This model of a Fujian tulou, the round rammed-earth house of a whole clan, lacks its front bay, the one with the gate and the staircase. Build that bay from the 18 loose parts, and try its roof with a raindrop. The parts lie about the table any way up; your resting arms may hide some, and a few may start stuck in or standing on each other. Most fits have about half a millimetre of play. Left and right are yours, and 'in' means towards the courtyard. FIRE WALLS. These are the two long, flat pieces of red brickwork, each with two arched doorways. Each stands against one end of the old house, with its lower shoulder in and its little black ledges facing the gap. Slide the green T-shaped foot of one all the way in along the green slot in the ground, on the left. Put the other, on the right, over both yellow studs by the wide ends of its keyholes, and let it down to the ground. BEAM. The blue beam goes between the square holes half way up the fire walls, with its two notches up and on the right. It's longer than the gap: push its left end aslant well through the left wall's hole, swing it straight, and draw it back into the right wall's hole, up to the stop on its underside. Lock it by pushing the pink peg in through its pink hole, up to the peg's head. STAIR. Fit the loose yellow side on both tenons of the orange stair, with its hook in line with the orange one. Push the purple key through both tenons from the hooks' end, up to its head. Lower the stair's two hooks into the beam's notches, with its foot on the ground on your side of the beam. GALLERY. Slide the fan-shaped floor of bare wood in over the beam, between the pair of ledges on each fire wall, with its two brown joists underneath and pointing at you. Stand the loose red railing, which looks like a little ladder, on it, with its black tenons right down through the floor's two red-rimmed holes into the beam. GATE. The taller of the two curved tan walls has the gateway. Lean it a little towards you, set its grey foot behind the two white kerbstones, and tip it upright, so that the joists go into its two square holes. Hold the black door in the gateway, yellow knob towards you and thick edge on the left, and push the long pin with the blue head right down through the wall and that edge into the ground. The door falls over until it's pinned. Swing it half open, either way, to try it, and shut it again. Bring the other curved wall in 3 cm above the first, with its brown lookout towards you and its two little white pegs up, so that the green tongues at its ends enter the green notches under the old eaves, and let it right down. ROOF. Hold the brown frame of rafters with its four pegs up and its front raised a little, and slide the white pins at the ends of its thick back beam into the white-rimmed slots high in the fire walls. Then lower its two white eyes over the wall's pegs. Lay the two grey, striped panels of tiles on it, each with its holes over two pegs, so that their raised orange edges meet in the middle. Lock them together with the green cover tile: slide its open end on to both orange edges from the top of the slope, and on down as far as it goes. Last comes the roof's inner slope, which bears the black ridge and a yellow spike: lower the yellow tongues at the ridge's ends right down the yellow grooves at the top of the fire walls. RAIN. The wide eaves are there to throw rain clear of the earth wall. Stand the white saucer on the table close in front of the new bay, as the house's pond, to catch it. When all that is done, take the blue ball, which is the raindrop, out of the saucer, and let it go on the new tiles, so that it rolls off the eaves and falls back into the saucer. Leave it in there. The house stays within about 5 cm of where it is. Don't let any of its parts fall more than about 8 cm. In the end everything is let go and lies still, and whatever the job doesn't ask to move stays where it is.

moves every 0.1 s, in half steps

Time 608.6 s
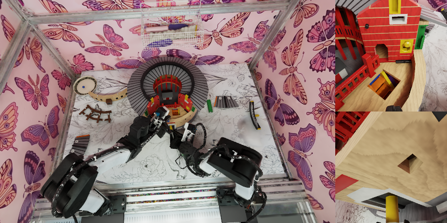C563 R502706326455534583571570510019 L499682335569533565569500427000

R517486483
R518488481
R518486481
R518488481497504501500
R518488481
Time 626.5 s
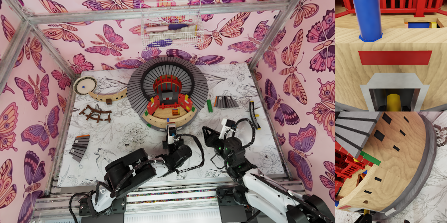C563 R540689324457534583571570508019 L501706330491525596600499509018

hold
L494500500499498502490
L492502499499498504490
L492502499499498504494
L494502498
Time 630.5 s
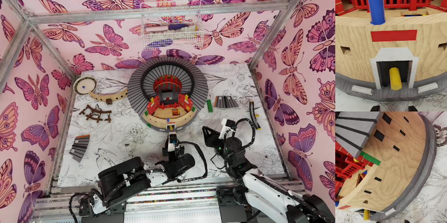C563 R540689324457534583571570508019 L501704320492527596600502508024

hold
L475502499489502502500
L450506496477504504500
L423504495471506504500
L412504497467506503500
L414512496467506503500
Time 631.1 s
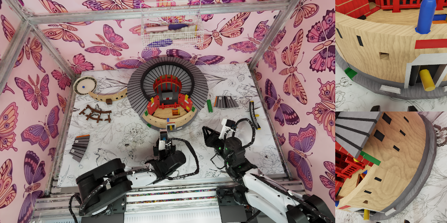C563 R540689324457534583571570508019 L489700319492537592600503507024

L419512493464508504515
L420510491464508504515
L418508491464508504508
L418510497464510504500
L418512501463514503500
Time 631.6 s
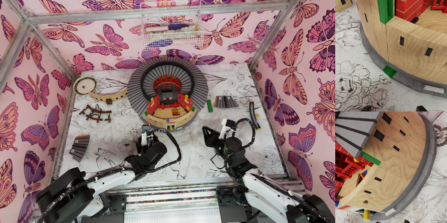C563 R540689324457534583571570508019 L472696320493552585600501507038

L437518502466514504500
L449524515466516504500
L455532530464516504500
L455530541465516502500
L457516552469514497500
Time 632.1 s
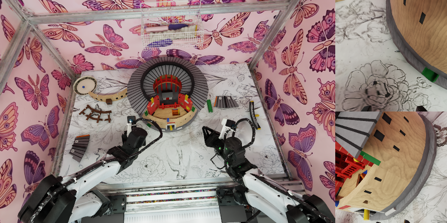C563 R540689324457534583571570508019 L456698326493567574600502508038

L463514552470514495500
L459520553467512496500
L474522535475514499500
L472520534475512499500
L464520538473510498500
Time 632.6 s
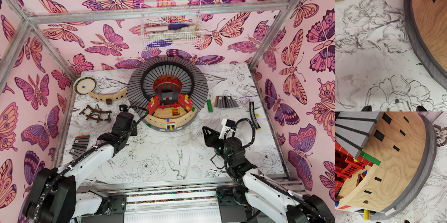C563 R540689324457534583571570508019 L447699335494577564600502507038

L452516553472506496500
L444514558470504495500
L446518552468506494500
L457522540470508495500
L454524536470508495500
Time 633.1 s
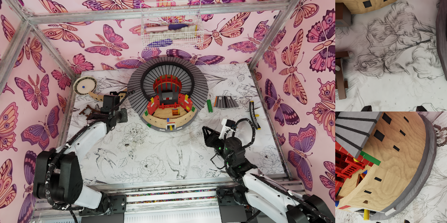C563 R540689324457534583571570508019 L434698347493585552599502510038

L452526537468508494500
L459522536472508494500
L456522539472506494500
L454522536471506493500
L465522530475506493500
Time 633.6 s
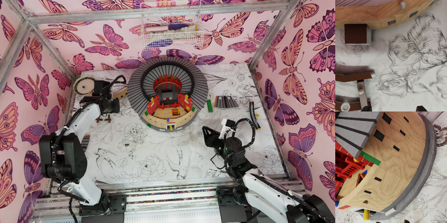C563 R540689324457534583571570508019 L423699358494591540599502510038

L463522529479504494500
L467524524479504494500
L470520534483504494500
L469522531485502494500
L473524522485502494500
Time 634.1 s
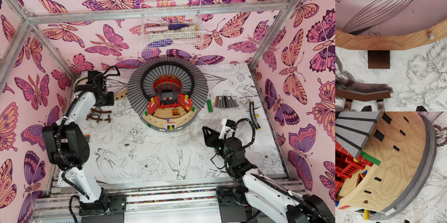C563 R540689324457534583571570508019 L416698365493594534599503511038

L480524518486504493500
L484524515488504493500
L489526507488504493500
L490526505489502494500
L491526507489502494500
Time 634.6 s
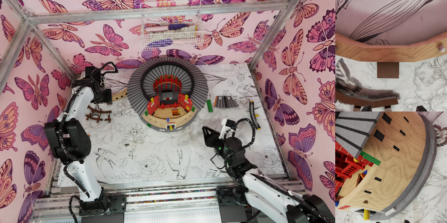C563 R540689324457534583571570508019 L413698368494595530599503511038

L487526512490502492500
L486526514492502493500
L486526510492502493500
L490526503491502495500
L495526502492504493500
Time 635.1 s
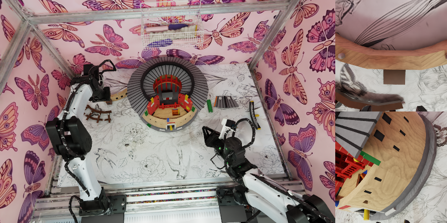C563 R540689324457534583571570508019 L411698370494596529599503512038

L497526501494504493500
L499526504494504493500
L497526503496502494500
L499526504496502494500
L497524501495502496500
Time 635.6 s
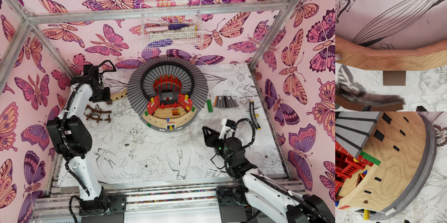C563 R540689324457534583571570508019 L411700370496596527599502511038

L499514502
L501504503
L501496503
L501494503
L499496502
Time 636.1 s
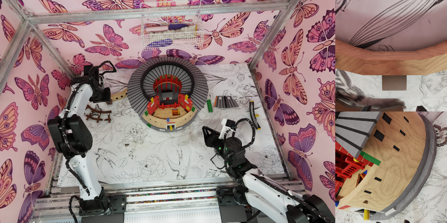C563 R540689324457534583571570508019 L411702371497596526600501510038

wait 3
L500510504
L500522511503502499500
L501538513
L501552515
L500558511
L500560504496500500500
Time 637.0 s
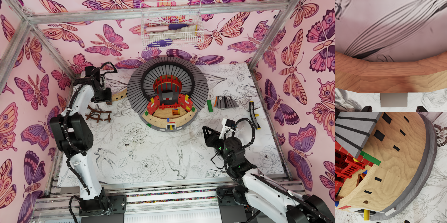C563 R540689324457534583571570508019 L411706373497596528600500509038

L500552500
L500544500
L501536498
L501534496
L502534494
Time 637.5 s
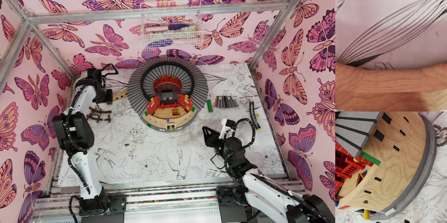C563 R540689324457534583571570508019 L411710374497596528600500509038

L500534494
L501530492
L502528490494500500500
L502526490
L502526490
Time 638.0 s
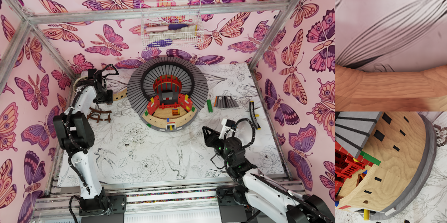C563 R540689324457534583571570508019 L411711374497596527600500509038

L501524492
L501520492
L502514494496500499462
L501506496498500499462
L501502498500500500473
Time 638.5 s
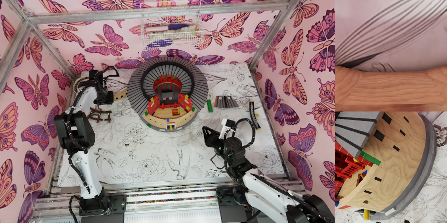C563 R540689324457534583571570508019 L411714373497597525600500509028

L500502500500500500473
L500502500500500500473
L501492496
L500482494498500499490
L502464494
L501448496
L501430498
L499416508506500500490
L500426513508500501490
L500440511508500501490
